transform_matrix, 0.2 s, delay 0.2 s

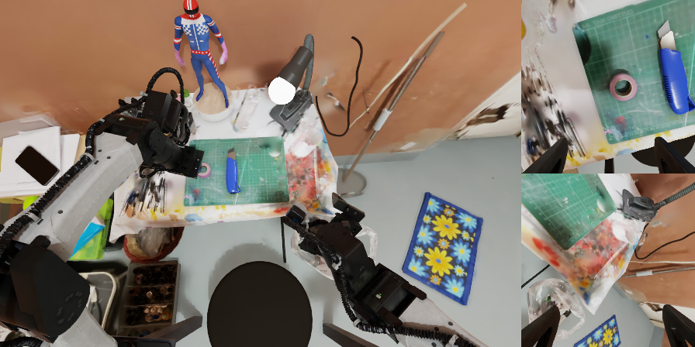R 324 -122 129, 80 10 -59, 55 -50 67, 93. L 439 224 109, 24 -5 -97, -19 -98 0, 78. Camera 156 14 712, 41 2 -91, 5 -100 0
right matrix: 0.228 0.550 0.803 0.324 0.859 -0.502 0.100 -0.122 0.458 0.668 -0.587 0.129; gripper: 0.093
left matrix: 0.953 -0.186 0.241 0.439 -0.180 -0.983 -0.049 0.224 0.246 0.003 -0.969 0.109; gripper: 0.078

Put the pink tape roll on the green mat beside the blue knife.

right matrix: 0.228 0.551 0.803 0.324 0.859 -0.502 0.100 -0.122 0.458 0.667 -0.588 0.129; gripper: 0.094
left matrix: 0.937 -0.065 0.343 0.374 -0.064 -0.998 -0.016 0.299 0.344 -0.007 -0.939 0.175; gripper: 0.088
